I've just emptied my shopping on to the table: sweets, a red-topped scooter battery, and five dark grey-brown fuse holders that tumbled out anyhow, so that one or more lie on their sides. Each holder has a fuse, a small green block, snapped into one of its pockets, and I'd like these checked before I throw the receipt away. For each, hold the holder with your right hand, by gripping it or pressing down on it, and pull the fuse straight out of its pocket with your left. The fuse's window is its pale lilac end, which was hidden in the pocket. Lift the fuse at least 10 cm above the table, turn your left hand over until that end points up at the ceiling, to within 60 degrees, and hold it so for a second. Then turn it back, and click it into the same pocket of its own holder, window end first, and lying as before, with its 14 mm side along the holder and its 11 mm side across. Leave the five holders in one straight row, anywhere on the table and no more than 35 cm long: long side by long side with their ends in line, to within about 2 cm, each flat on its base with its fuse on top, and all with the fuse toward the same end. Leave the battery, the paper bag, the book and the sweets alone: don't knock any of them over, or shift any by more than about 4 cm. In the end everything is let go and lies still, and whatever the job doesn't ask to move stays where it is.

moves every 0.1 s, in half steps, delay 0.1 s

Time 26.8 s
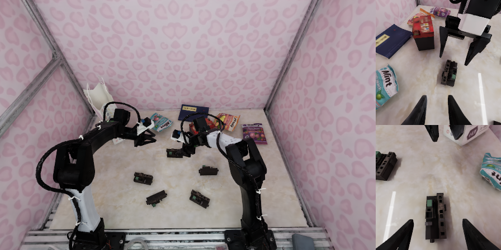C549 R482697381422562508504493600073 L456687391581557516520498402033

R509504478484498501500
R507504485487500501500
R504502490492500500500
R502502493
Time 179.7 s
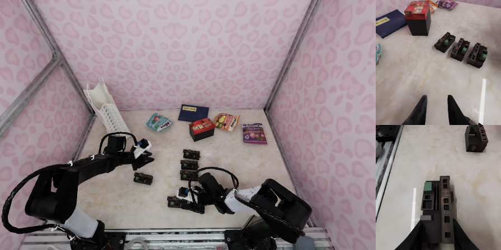C549 R491710315422563501502501600041 L453696369575557533540499408032

R510412490497492497490
R515426513500490503490 L512500483499508499500
R525452529501490501490 L522500468497514500500
R542484546500494500490 L551494434497528500500
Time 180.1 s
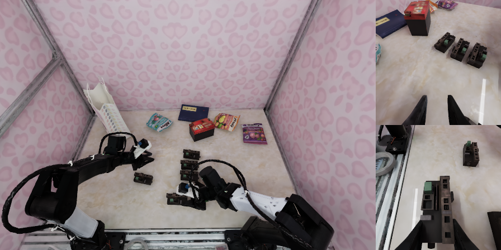C549 R492697318421561501500499600041 L454696369576557532539499408032

R546492550500494500490 L578490402496540501500
R542490560504494501490 L599482381497550500500
R534482570508496506490 L605476373499552501500
R525498560510496507490 L604480383501546501500
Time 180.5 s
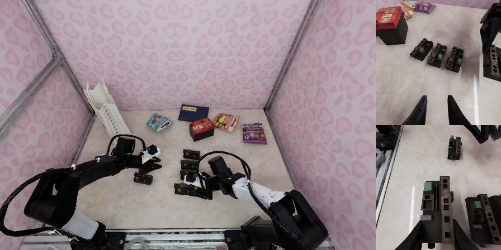C549 R500698330421562504503498600041 L470694354582556513516498401032

R519520546508498506490 L602482398501540501500
R511534517500498503490 L589488425503530500500
R508532503494500500490 L577492450504520499500
R506518494 L550500477504510501500
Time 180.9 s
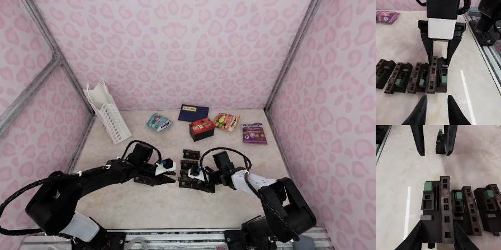C549 R503703335422562505504497600041 L486692337583556493493498400032

R503508494 L527510491501504504500
R503500497 L508508503
R503500497 L503504509
R503500494 L501500510504496501500
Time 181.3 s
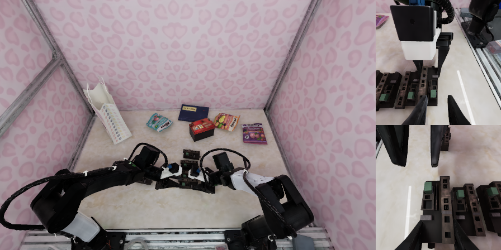C549 R503704335422562504504498600041 L490693335582556489489497401032

R503500494 L501500510503496503500
R503500494 L501500510503496503500
R501500496 L501502510503496503500
R501500496 L500502508
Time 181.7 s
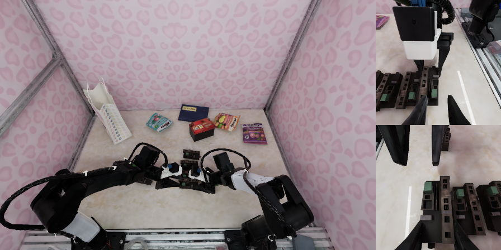C549 R503703335421562504504499600041 L490693335582556491490498401032

R500500497 L500502506
R500502497
hold
hold
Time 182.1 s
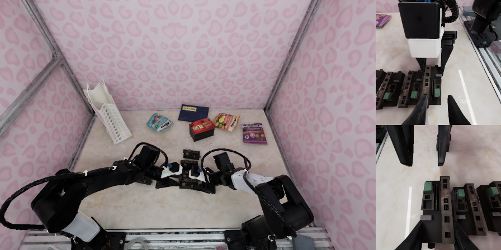C549 R503703335421561504504499600041 L490693336582557492491499400032

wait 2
R499504501503500500490 L504500501501500499500
R497508506504500501490 L507498504504498496500
R497518508507500502490 L511506509506498494500
R496522510507500502490 L514516509506500494500
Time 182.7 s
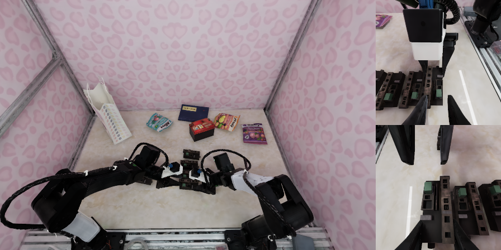C549 R503706334421562503504500600041 L491693337583555493491501400032

R496522510507500502490 L513534504504500496500
R496518510507500502490 L513546499501500496500
R497512511507500502490 L509552494
R496510510507500502490 L507554493500502497500
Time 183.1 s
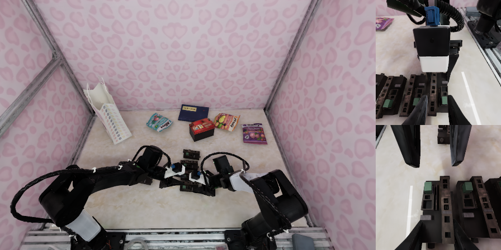C549 R503710334422562503504500600041 L494698338584554493491502400032

R500514506504502499490 L506548492
R506520500499502496490 L503542492
R516532490493504487490 L497534486500502500492
R527546482486508480490 L493530484497502503492
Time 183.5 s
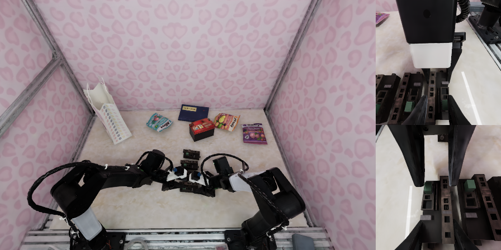C549 R503711334421561503503500600041 L495704337584554493490502401029

R527546482488508479490 L492520486497502503495
R527546482488508479490 L490518487
R527544482488508479490 L490516487
R527544482486508477490 L490516487
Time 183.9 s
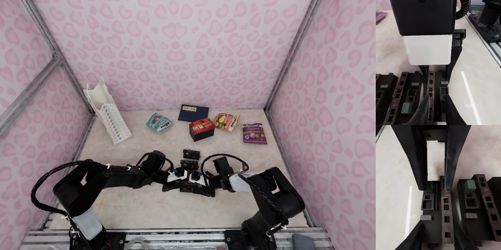C549 R503711334421561503503499600041 L495705337584554492490501401025

R527544482486508477490 L490514487
R527542482488508479490 L490516487
R529542483488508479490 L492514489
R529542483488508479490 L494508491
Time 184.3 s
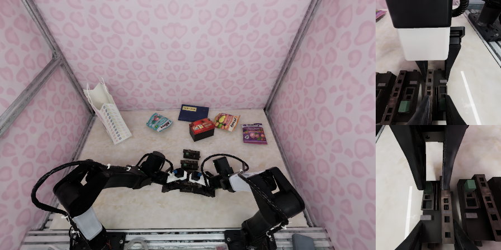C549 R503711334421561503503499600041 L495706337584554492490501401025

R527542482488508479490 L494508491
R527544482488508479490 L494508491
R527542482488508479490 L493508493
R527542482488508479490 L493508493
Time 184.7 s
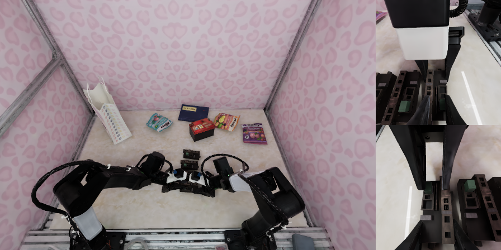C549 R503711334421561503503499600041 L495706337584554492490502401024

R527542482486508477490 L494508494
R527542482486508477490 L494508494
R527542482488508479490 L494508494
R527542485488508479490 L494508494
R527542485488508479490 L494508494
R527542482488508479490 L496506496
R527542482488508479490 L496506496
R527542482488508479490 L496506496
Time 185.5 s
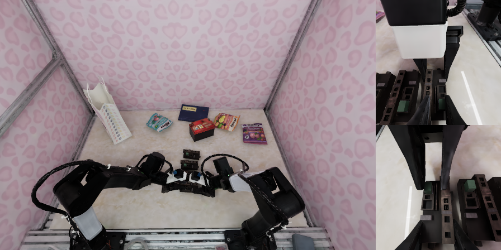C549 R503711334421561503503499600041 L493709334582556490489498401024

R527544482488508479490 L507490510
R527544482486508477490 L511484511506500494500
R527544482486508477490 L511484511506500494500
R527542482486508477490 L511484511506500494500
R527542485488508479490 L510484513506500494500
R527542485488508479490 L511484509506500494488
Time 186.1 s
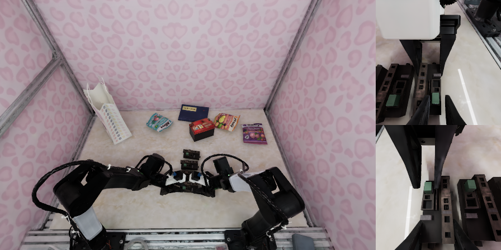C549 R503711334421561503503499600041 L493709334582557490489497401024

R527542485488508479490 L510486504506500494488
R527542485488508479490 L508488500504500496493
R527542485488508479490 L508488500504500496494
R526542483486508477490 L504498499503500497495
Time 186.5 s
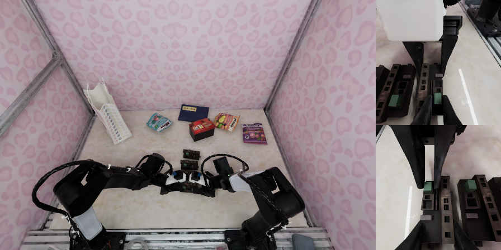C549 R503711334421561503503499600041 L493709335582557490490498401018

R527542482486508477490 L501510496500500500495
R527542485488508479490 L496524493497498506505
R527542485488508479490 L489538489494496511500
R527542485488508479490 L489536489494496511500
R526542483488508479490 L489536489496496510500
R526542483488508479490 L489536489496496510490
R526542483488508479490 L489536489496496510490
R529542483486508477490 L489536489496496510490
R529542483486508477490 L489536489494496511490
R527542485488508479490 L489536489494496511490
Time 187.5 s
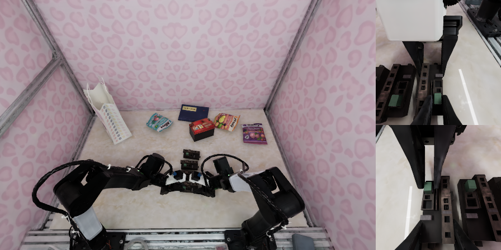C549 R503711334421561503503499600041 L493709335582557490490498401017

R527542485488508479490 L489536489494496511490
R527542485488508479490 L489536489494496511490
R526542483488508479490 L489536489494496511490
R526542483488508479490 L489536489496496510490
R526542483486508477490 L489536489496496510490
R529542483486508477490 L489536489496496510490
R529542483486508477490 L489536489494496511490
R527542485488508479490 L489536489494496511490
R527542485488508479490 L489536489494496511490
R527542485488508479490 L490526493497498506490
R526542483488508479490 L492516494501500501490
R526542483488508479490 L496508499501500499514
R526542483488508479490 L500498500504502496505
R529542483486508477490 L501494499504502496500
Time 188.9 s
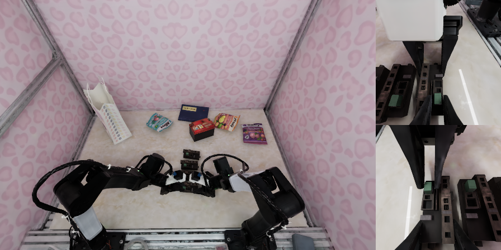C549 R503711334421561503503499600041 L493709335582556491490498401024

R529542483486508477490 L500488497
R527542485488508479490 L500486497
R527542485488508479490 L500482497
R527542485488508479490 L501482496
R526542483488508479490 L500482497
R526542483486508477490 L500482497
R526542483486508477490 L500482497
R527542485488508479490 L500482497
R528542486488508479490 L500482497
R527542485488508479490 L500484497
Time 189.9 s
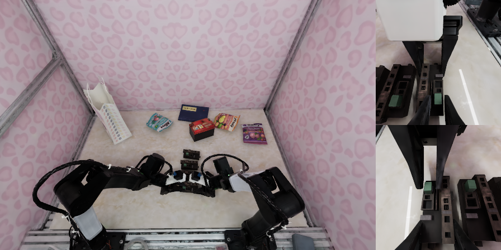C549 R503711334421561503503499600041 L493708335582556491490499401022

R526542483488508479490 L500490497
R526542483488508479490 L499498496
R527542485488508479490 L497502497
R529544483486508477490 L497504497
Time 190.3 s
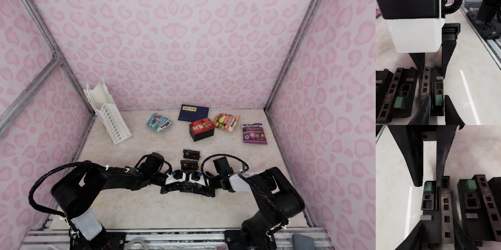C549 R503711334421561503503499600041 L493706335583555491489501401022

R527544482486508477490 L499504496
R526542483486508477490 L499502496
R527542485488508479490 L497504497
R527542485488508479490
R527542485488508479490
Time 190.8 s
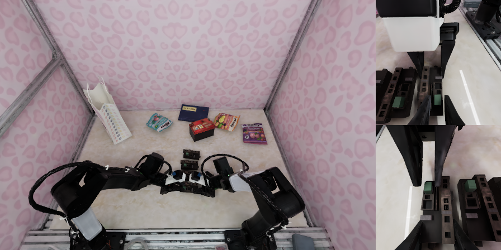C549 R503711334421561503503499600041 L493707334583555491489500401022

R526542483488508479490
R526542483488508479490
R526542483488508479490 L504500501500500500490
R529542483486508477490 L508500503500500500490
R529544483486508477490 L508500503500498500494
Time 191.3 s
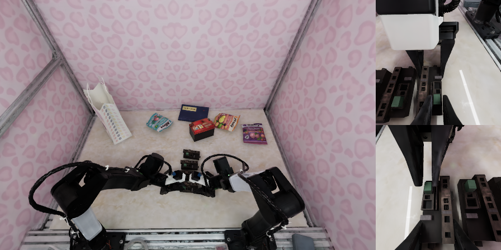C549 R503711334421561503503499600041 L493707334583555491489500401013

R527542485488508479490 L507500504
R527542485488508479490 L503512503499498501500
R527542485488508479490 L500522500497498506500
R526542483488508479490 L494536497493496510500
R526542483488508479490 L487550493490494515500
R526542483486508477490 L487550493490494515500
R529544483486508477490 L487548493491494514500
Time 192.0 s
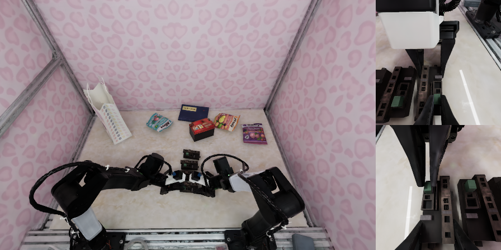C549 R503711334421561503503499600041 L493708335582556491490500401012

R529542483486508477490 L489542491490496513488
R527542485488508479490 L490538493491496511488
R527542485488508479490 L492538491490496513491
R527542485488508479490 L490538490490496513491
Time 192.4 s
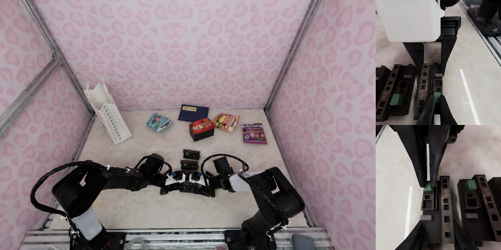C549 R503711334421561503503499600041 L493708335582556492490500401010

R527542485488508479490 L492538491491496511491
R526542483488508479490 L490536493491496511491
R526542483486508477490 L492536491491496511491
R526542483486508477490 L492536491491496511491
R527542485488508479490 L490536493491496511491
R528542486488508479490 L490536493491496511491
R527542485488508479490 L492536491490496513491
R526542483488508479490 L492536491490496513491
R527542485488508479490 L490536493490496513491
R527542485488508479490 L493526493494498508491
R526542483486508477490 L493514496497498506491
R526542483486508477490 L500498500500500500491
R527542485486508477490 L506482506503502494491
R528542486488508479490 L507472507504502493491
R527542485488508479490 L511460509507502490491
R527542485488508479490 L511450509507502490491
R527542485488508479490 L513442510509502489491
R527542485488508479490 L500436500504504493491
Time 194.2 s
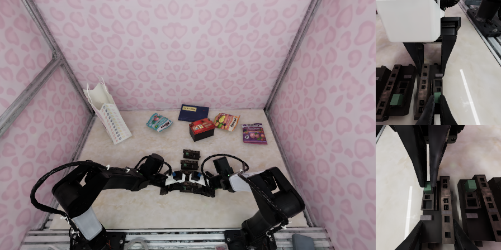C549 R503711333420560502502500600041 L492708334582556491490500401010

R527542485488508479490 L490432493500506497491
R528542489489510477490 L467418501506508494491
R530542488488510476490 L446416508514510492491
R528540489489510477490 L446414536546512481491
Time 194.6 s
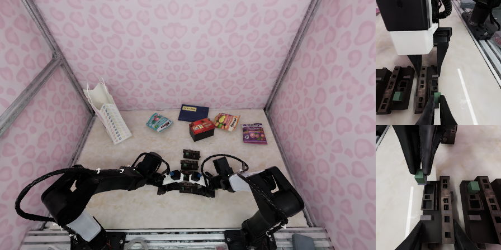C549 R503711333420560501501500600041 L486700334582556491488502401010

R528540489489510477490 L458410549577518473491
R528540489489510477490 L482408545608524465491
R528540489489510477490 L498406538629526464491
R528540489489510477490 L505392531643526461491
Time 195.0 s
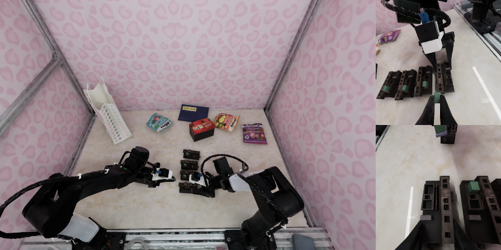C549 R503711333420560501501500600041 L481693338587549503483536408010

R528540489489510477490 L505372531653524460491
R528540489489510477490 L498358524658518461491
R528540489489510477490 L493350513660514461491
R528540489489510477490 L485348496660508464491
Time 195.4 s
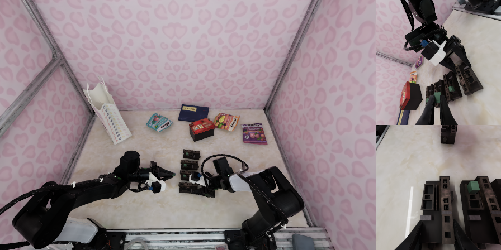C549 R503711333420560501501500600041 L481680338595525520485590460010

R528540489489510477490 L476346484662504466491
R528540489489510477490 L467346468660498467491
R528540489489510477490 L460348458657492467491
R528540489489510477490 L457366450642490471491
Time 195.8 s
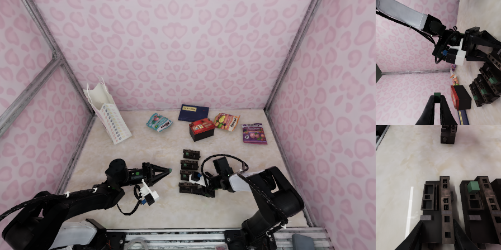C549 R503711333420560501501500600041 L476666333597497525496597526010

R528540489489510477490 L457382447626486472491
R528540489489510477490 L465412461589488477491
R528540489489510477490 L475438474557490484491
R528540489489510477490 L483452491536492488491
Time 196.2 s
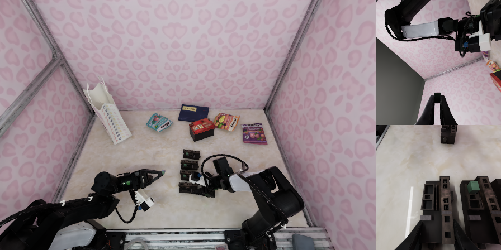C549 R503711333420560501501500600041 L473659326596481522502580559010

R528540489489510477490 L487460498524494490491
R528540489489510477490 L490466501517494492491
R528540489489510477490 L491470503514494492491
R528540489489510477490 L491470503513494493491
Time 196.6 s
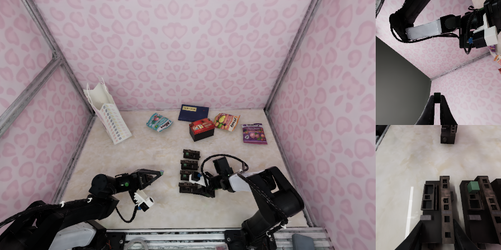C549 R503711333420560501501500600041 L472657326595480522502578563010

R528540489489510477490 L491470503511494492491
R528540489489510477490 L493474504510496493491
R528540489489510477490 L494482506506496494491
R528540489489510477490 L497488506
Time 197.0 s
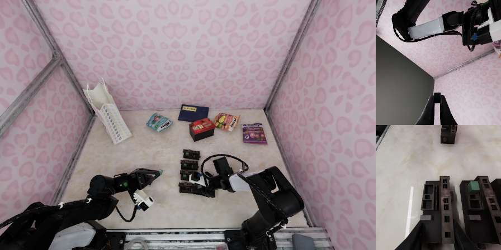C549 R503711333420560501501500600041 L471655326595476522503574567010

R528540489489510477490 L500492506
R528540489489510477490 L500494506
R528540489489510477490 L500496506
R528540489489510477490 L501496504
